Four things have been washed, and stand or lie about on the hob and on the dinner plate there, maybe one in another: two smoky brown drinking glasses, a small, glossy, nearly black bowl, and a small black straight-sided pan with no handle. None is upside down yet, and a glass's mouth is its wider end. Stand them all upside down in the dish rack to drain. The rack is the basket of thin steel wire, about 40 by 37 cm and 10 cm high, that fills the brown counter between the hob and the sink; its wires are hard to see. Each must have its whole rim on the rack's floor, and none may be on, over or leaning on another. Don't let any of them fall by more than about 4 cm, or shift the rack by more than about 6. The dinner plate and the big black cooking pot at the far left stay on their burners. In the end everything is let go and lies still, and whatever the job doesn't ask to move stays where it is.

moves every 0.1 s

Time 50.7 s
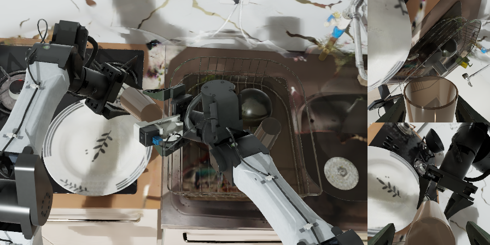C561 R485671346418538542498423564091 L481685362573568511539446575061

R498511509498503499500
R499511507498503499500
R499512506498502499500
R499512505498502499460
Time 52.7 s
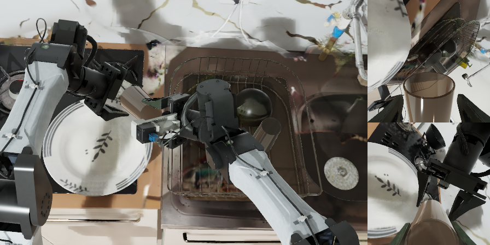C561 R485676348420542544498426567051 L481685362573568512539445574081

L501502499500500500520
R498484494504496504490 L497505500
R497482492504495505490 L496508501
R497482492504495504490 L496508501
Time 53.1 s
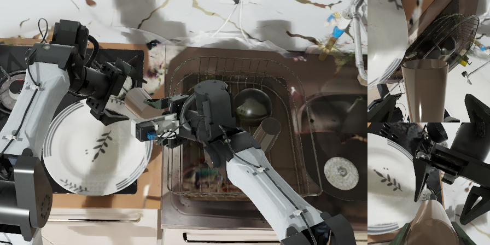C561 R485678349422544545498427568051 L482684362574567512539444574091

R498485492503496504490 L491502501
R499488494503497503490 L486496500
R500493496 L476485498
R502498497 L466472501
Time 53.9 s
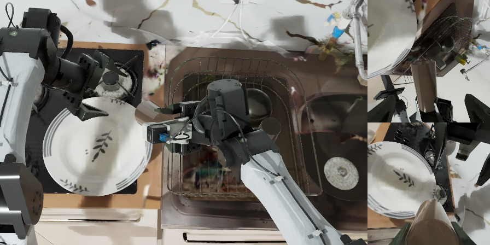C561 R494674342425554538497439579051 L472673358572568512539446574091

R563472508487514490490 L496506507
R564485509484515488490 L496506507
R563502505480514488490 L496506507
R562514505477514488490 L496506507
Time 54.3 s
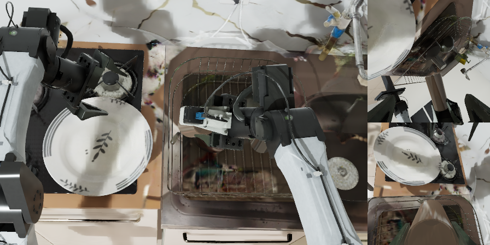C561 R515669340437571533506462592051 L471674359572568511540445574091

R560532502474513489490 L496505505
R557542499472511490490 L498502503
R547552495474508492490 L499499502
R538559494477506494490
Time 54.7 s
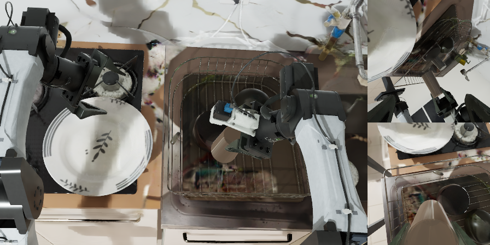C561 R532680338446583517518491598051 L470675360573568511540445574091

R525553493484503496490
R515550489486501497490
R508533493491500497490
R506521496493500498490
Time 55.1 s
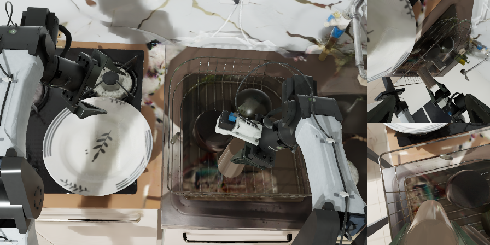C561 R535691336448585510520501598051 L470675360573568511539445574091

R505515499495500498490
R505514499495500499490
R505514499495500499490
R505514498495500499490
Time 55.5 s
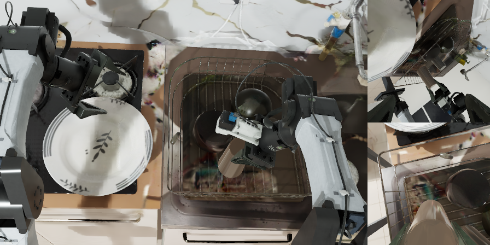C561 R536691336448585510520501598051 L470675360573568511539445574091

R504512498495500499490
R503507498497499499490
R501503498
hold
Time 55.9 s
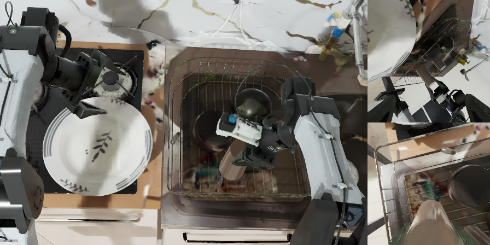C561 R537694336449586507519504598051 L470675360573568511539445574091

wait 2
R500504501
R500508502501501501490
R500517501500501502490
R500522502501501503490
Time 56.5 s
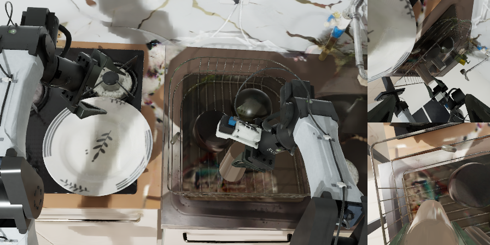C561 R537698337449586508520503598051 L470675360573568511539445574091

R499521501500500503490
R497517500500500503490
R496510500500500503490
R496505500500500503490
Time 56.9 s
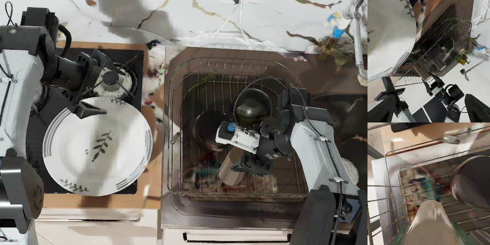C561 R538704336449586507520504598051 L470675360573568511539445574091

R496501501501500503490
R496501502501500503490
R496500501501500503532
R496501501500500503532
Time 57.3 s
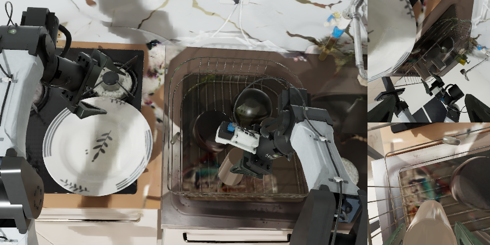C561 R537704337448585508520503598071 L470675360573568511539445574091

R497501500500500502520
R498501500
R499502499
hold
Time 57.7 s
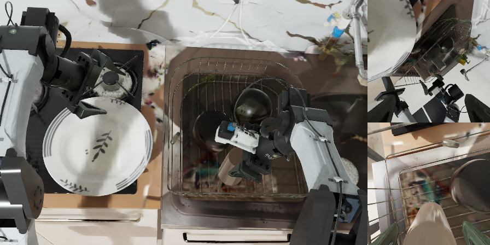C561 R537703337447584508520503598082 L470675360573568511539445574091

R500501500
hold
R503491500
R507481500
R513461499
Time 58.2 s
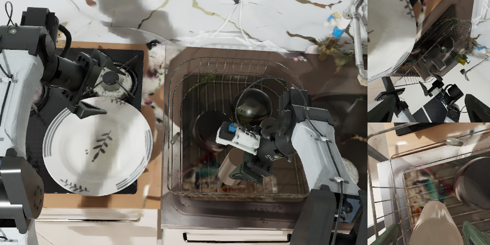C561 R537703335447584505520507598082 L470675360573568511539445574091

R519442501504500499500
R520433499507499499500
R520430496509498499500
R514445496509498498500
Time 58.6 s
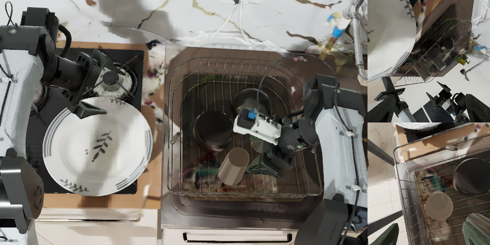C561 R544684332446584503521511597082 L470675360573568511539445574091

R509459499510498498500
R504475499508498498500
R502482499506499499500
R501484500506499499500
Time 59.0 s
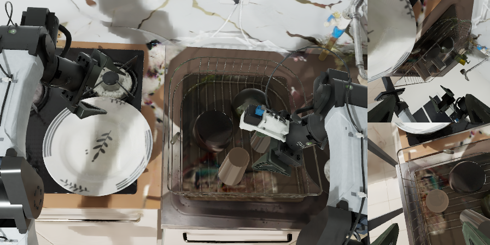C561 R545680332446584505520508598082 L470675360573568511539445574091

R501484500505499499500
R501485500505500499500
R501485500505500499500
R501488500504500499500
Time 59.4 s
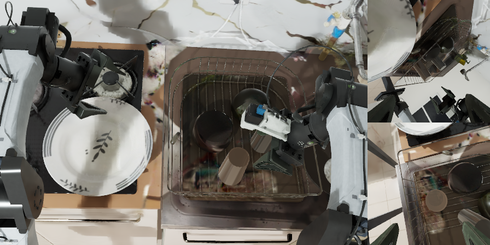C561 R545678332446584506520505598082 L470675360573568511539445574091

R501491500503500499500
R500496500
hold
hold
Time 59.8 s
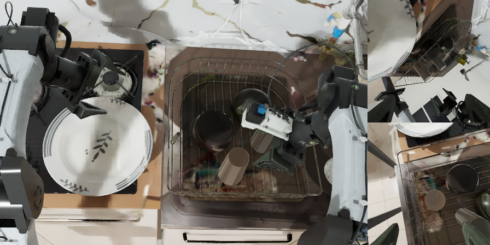C561 R545676332447584508520503598082 L470675360573568511539446574091

hold
hold
hold
hold
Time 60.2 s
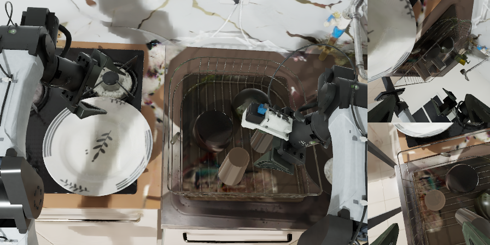C561 R545676332447584508520503598082 L470675360573568511539446574091

hold
hold
hold
hold
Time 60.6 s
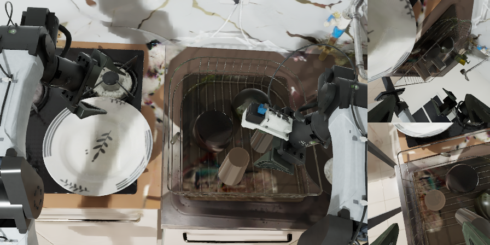C561 R545676332447584508520503598082 L470675360573568511539446574091

hold
hold
hold
hold
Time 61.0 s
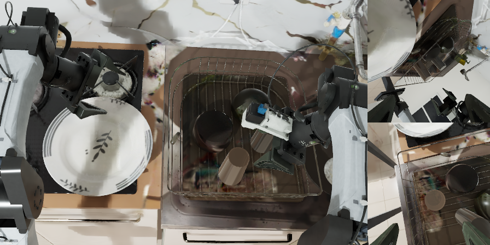C561 R545676332447584508520503598082 L470675360573568511539446574091

done
